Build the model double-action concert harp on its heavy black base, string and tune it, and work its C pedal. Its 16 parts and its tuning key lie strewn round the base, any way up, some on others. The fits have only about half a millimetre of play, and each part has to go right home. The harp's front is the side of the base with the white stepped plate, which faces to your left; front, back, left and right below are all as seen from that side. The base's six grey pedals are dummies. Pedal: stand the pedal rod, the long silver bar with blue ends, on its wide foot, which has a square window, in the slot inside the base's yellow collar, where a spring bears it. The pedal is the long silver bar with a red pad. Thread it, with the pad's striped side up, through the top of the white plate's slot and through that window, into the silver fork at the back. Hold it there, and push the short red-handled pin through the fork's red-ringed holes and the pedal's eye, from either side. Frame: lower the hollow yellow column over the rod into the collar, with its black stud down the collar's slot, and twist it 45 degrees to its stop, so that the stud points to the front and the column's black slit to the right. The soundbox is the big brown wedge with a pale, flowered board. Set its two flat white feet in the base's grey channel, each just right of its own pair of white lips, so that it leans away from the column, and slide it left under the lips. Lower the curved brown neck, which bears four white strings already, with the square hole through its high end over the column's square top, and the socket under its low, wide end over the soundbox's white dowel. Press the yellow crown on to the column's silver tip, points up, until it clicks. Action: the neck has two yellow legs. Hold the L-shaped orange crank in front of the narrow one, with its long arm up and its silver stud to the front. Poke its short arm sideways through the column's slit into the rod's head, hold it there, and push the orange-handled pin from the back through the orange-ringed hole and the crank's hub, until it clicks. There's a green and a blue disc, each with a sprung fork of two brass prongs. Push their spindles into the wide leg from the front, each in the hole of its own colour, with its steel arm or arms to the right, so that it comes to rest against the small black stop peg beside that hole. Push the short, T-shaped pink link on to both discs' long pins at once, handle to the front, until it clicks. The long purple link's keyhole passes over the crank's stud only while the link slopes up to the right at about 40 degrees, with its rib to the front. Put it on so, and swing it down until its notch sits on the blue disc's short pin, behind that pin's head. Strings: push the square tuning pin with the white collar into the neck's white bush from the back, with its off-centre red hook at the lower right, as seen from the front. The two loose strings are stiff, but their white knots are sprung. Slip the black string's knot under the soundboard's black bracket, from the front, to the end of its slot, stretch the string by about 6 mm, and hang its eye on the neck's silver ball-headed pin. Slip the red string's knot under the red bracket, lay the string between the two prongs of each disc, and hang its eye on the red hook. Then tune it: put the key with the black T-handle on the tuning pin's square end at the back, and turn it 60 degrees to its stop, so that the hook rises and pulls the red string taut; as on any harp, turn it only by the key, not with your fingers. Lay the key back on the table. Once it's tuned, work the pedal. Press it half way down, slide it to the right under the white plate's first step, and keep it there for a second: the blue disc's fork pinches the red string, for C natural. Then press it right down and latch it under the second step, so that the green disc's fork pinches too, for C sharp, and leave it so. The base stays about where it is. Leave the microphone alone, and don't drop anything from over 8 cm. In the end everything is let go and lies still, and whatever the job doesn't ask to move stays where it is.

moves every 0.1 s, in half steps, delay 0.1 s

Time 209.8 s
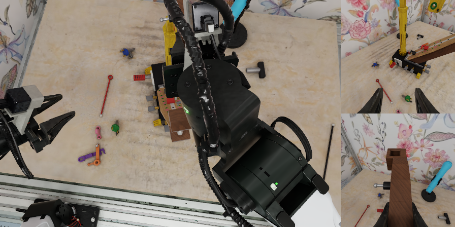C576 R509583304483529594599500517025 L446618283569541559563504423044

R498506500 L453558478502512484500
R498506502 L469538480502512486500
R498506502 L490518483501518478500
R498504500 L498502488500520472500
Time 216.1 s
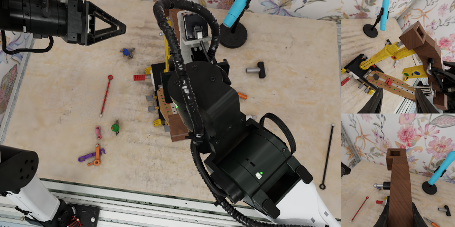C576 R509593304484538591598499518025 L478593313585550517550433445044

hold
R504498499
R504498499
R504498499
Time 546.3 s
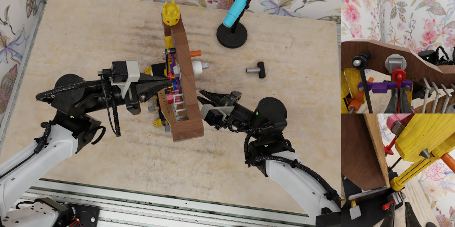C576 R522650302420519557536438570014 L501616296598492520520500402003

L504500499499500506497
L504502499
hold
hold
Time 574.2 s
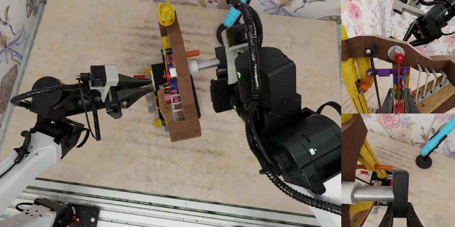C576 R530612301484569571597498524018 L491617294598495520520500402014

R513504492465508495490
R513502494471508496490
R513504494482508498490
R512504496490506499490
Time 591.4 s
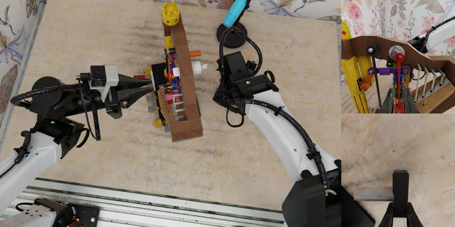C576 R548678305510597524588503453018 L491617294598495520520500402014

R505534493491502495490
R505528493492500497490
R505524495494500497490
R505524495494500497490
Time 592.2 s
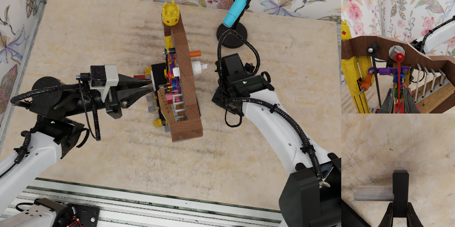C576 R549682304511597521588501452018 L491617294598495520520500402014

hold
hold
hold
hold
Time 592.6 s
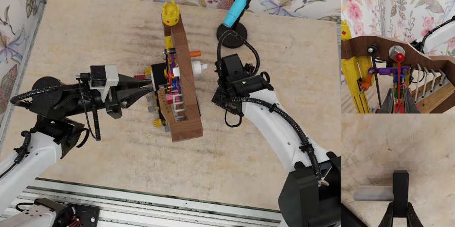C576 R549682304511597521588500452018 L491617294598495520520500402014

R496512499
R490522497500496500490
R490530497
R492528501
R491522507
R491516509
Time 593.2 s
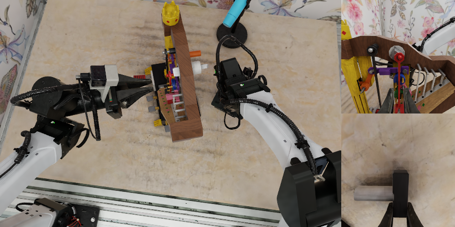C576 R550687303512597519588498452018 L491617294598495520520500402014

R491508509
R491504507
R493500505502498500514
R492500503502498500512
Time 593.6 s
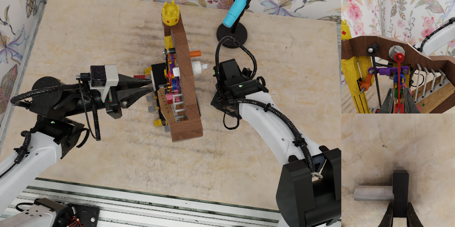C576 R549688304512597520588499452018 L491617294598495520520500402014

R492500503500498500509
R492500503
R492500503
R492500503
R490486499
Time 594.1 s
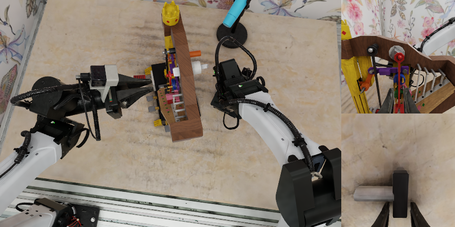C576 R549688304512597520588499452029 L491617294598495520520500402014

R492474497
R491454493
R492438489
R494428487
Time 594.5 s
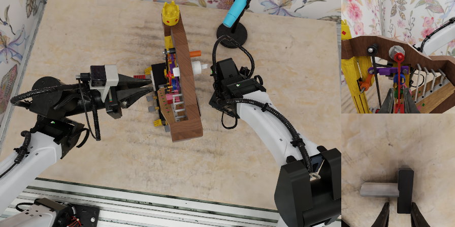C576 R548687304512597520588498453029 L491617294598495520520500402014

R496420484
R499428490506502503500
R501442494506502503500
R502456498506504503500
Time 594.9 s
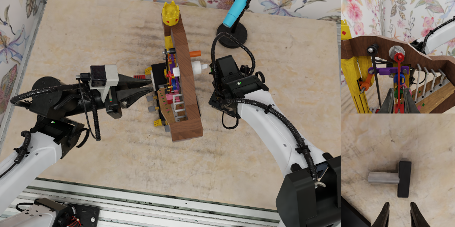C576 R547681302512597519589498454029 L491617294598495520520500402014

R502464498504504503500
R500466500506502503500
R500464502506502503500
R501468504506502503500
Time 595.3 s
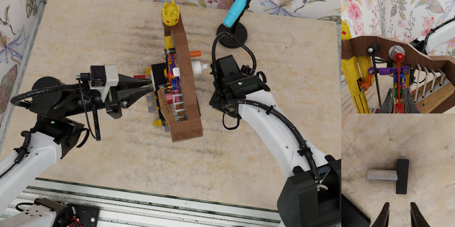C576 R547680301513597519589497454029 L491617294598495520520500402014

R499476504504502503500
R500490502
hold
R502504498
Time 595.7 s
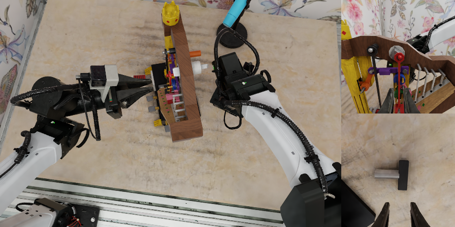C576 R547676302512597522588500453029 L491617294598495520520500402014

R502504498
R500504498
R500504498
R500504498
R502504500
R502504500
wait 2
L498516516497496508500
L494532533494492515500
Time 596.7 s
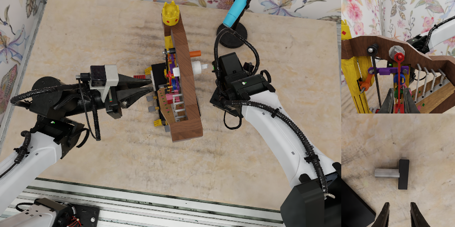C576 R547676302511597521588500453029 L491617294598495520520500402014

L491550554489488526500
L487566568486486534500
L488564558486486530500
L483578557484486534522
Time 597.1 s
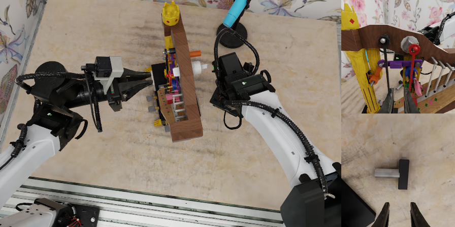C576 R547676302511597521588500453029 L490621301597505524524500403014

L481586557485486538522
L483574553488486534512
L476576548485486538500
L470580544481488543500
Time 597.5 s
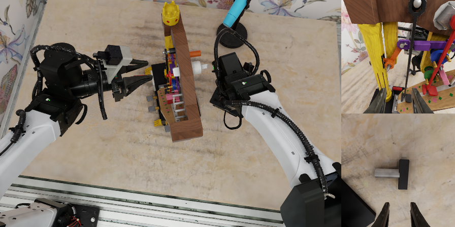C576 R547676302511597521588500453029 L488632309592523530531499405035

L466580547480492549500
L463586541477494554500
L461590525477502557500
L459590513477506557500
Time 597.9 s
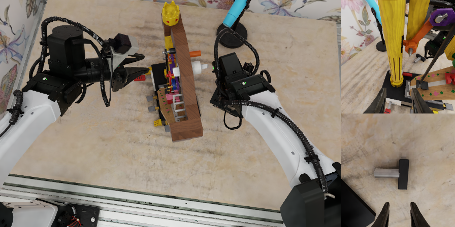C576 R547676302511597521588500453029 L485638317585542532535501406035

L454588506479514557500
L451586498479518557500
L451586492479524555500
L450582486479526553500
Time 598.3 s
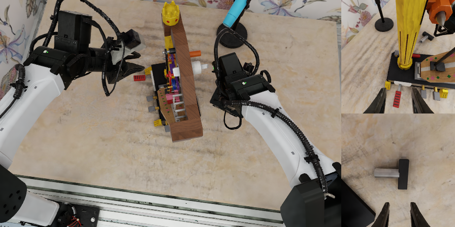C576 R547676302511597521588500453029 L480646322573564525529504404035

L459566479481522539500
L461558477482520533500
L465552478484518528500
L468546488487516524500
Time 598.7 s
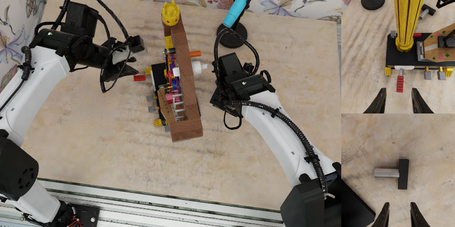C576 R547676302511597521588500453029 L475654323562577514518504402035

L474540487488512518500
L478536487488508514500
L483530490489504511500
L485530494489502510500
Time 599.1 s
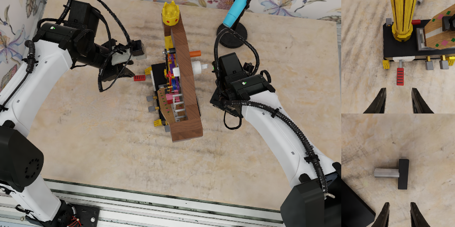C576 R547676302511597521588500453029 L473658323556582509513503401035

L485532496489502510500
L485532496489500508500
L485530496489500508500
L487524494491500505500
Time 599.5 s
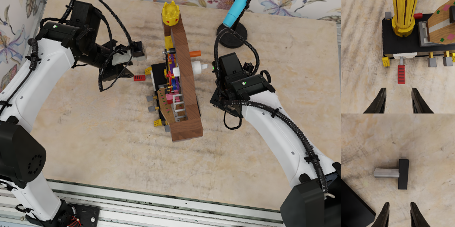C576 R547676302511597521588500453029 L471661323553584508512502401035

L489520493491500505500
L491518493492500503500
L493516493490500503500
L493516491490500503500
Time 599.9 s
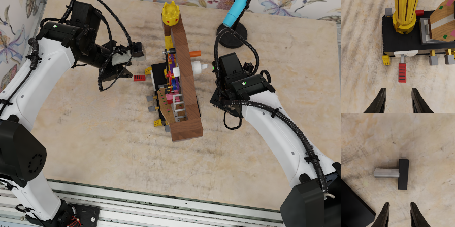C576 R547676302511597521588500453029 L471661323552585508512502401035

L493516493490500503500
L495514493492500503500
L497508494
L499502496
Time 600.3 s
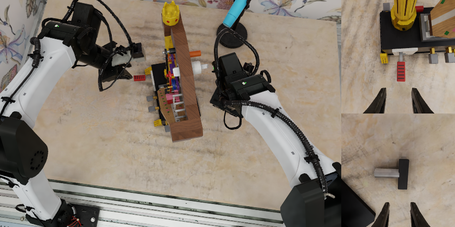C576 R547676302511597521588500453029 L470663323551586505512499401035

hold
hold
hold
hold
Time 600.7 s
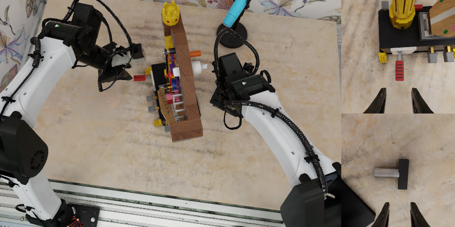C576 R547676302511597521588500453029 L470664322551586505512498401035

L510508499
L518520498
L522528499498500498500
L522536499
L526538497
L526536495
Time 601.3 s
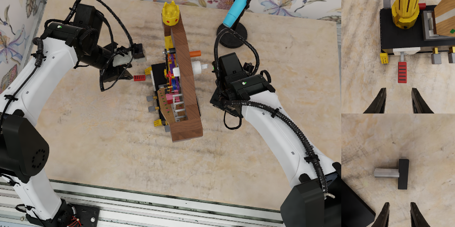C576 R547676302511597521588500453029 L471666324551586505512499401035

L521528493
L519526493
L519526493
L519526493
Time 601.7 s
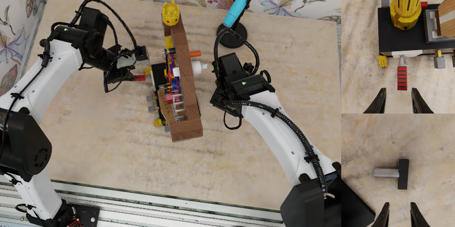C576 R547676302511597521588500453029 L472668324551586505512499401035

L521528493
L519530493
L517526494
L515522492
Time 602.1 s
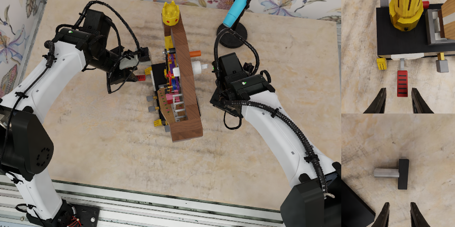C576 R547676302511597521588500453029 L474671324552586505512499401035

L513516492
L511514492
L511514490
L511514490
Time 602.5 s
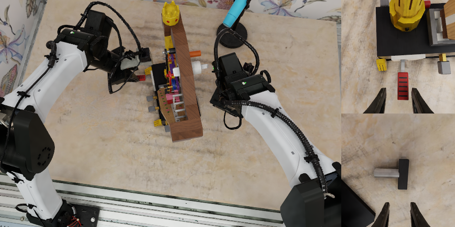C576 R547676302511597521588500453029 L474671324552585505512499401035

L509512491
L505506495
L502504500
hold
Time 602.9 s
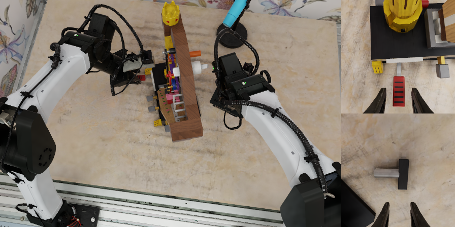C576 R547676302511597521588500453029 L476673323552586504512497401035

hold
hold
hold
L498500500500500500464
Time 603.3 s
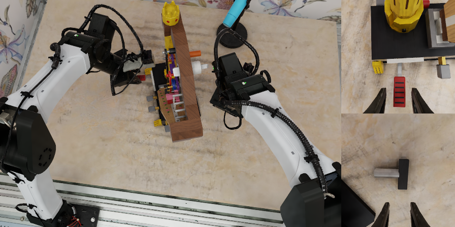C576 R547676302511597521588500453029 L476673323552586504513497401035

L498500500500500500465
L498500500500500500485
L500500500500500500486
L498500500500500500486
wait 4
L496506501501500496490
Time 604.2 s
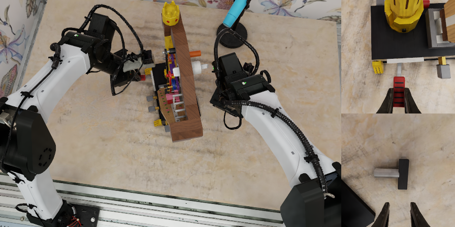C576 R547676302511597521588500453029 L476673323552586504513498401015

L492512503503500492490
L492514501503500490490
L494514503504500487490
L494514503507500489490
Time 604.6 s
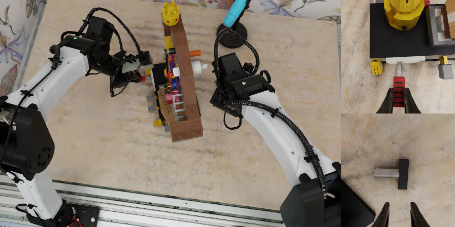C576 R547676302511597521588500453029 L475675323556583504513496401015

L496514503507502489490
L496510503507502491490
L495508505509500493490
L495510505507500493490
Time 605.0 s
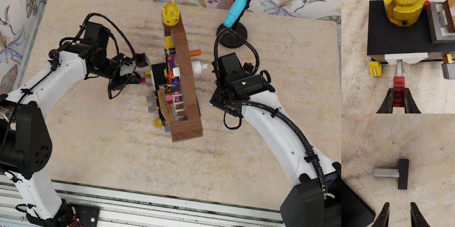C576 R547676302511597521588500453029 L475678323562578505512496401015

L495508505507500493490
L493508505507500495490
L495508505507500495490
L497504504508500497490
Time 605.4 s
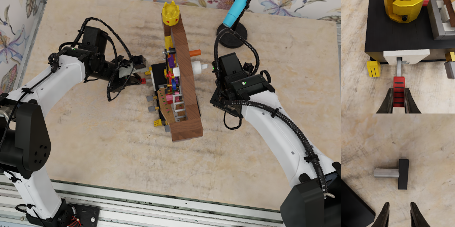C576 R547676302511597521588500453029 L475680323566575506512497401015

L497502504
L498498502
L500496498
L499496496504498503490
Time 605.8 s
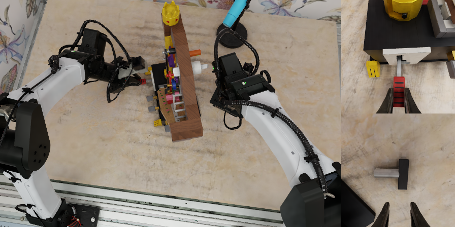C576 R547676302511597521588500453029 L475681323568573507512498401015

L499494494503496504490
L499494492503494504490
L501492490501492506490
L500492488501492506490
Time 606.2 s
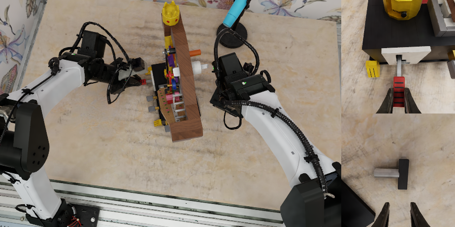C576 R547676302511597521588500453029 L475682322569572509513499401015

L501490490501492506490
L501490490501492506490
L500490488501492508490
L501490490501492508490
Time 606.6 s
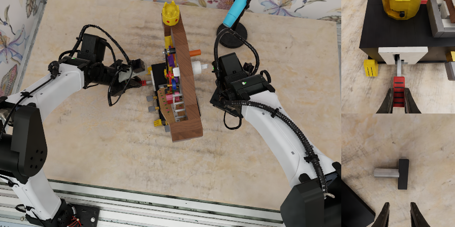C576 R547676302511597521588500453029 L475682321568572511517499401015

L501488490501494508490
L501486492499494510490
L499484494499496510490
L499486494499496510490
